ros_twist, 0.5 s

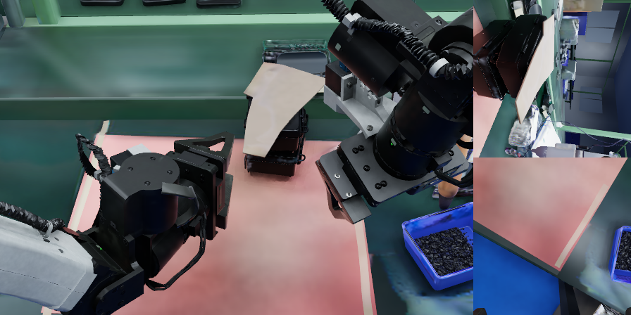R 177 -103 220, 30 17 -94, 50 -87 0, 85. L 287 58 151, 89 -42 -18, 17 -5 98, 59. Camera -249 1 704, 70 5 -71, 4 -100 -4

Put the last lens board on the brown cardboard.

right_twist: {linear: {x: 0.000, y: 0.000, z: 0.000}, angular: {x: 0.00, y: 0.00, z: 0.00}}
right_gripper: {position: 0.086}
left_twist: {linear: {x: -0.001, y: 0.001, z: -0.001}, angular: {x: -0.01, y: -0.01, z: 0.00}}
left_gripper: {position: 0.060}
